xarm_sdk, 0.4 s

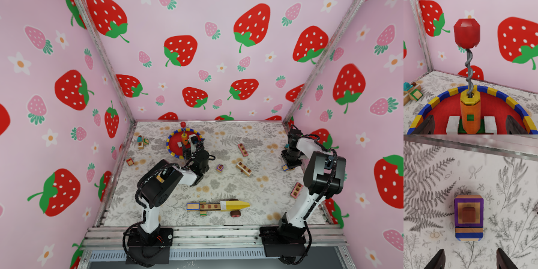R 348 -442 61, 2 -25 -97, -99 -14 1, 50. L 421 137 187, 91 42 -2, 42 -91 -4, 70. Camera -114 86 904, 63 -2 -78, -2 -100 2
right.set_servo_cartesian([347.5, -441.9, 60.9, 179.2, -14.7, -81.6])
right.set_gripper_position(454)
left.set_servo_cartesian([421.0, 137.3, 186.8, -120.4, -87.6, -35.0])
left.set_gripper_position(638)

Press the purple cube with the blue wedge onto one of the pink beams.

right.set_servo_cartesian([351.0, -449.5, 36.7, 178.9, -14.2, -81.5])
right.set_gripper_position(459)
left.set_servo_cartesian([421.0, 137.3, 186.5, -120.3, -87.6, -35.1])
left.set_gripper_position(648)
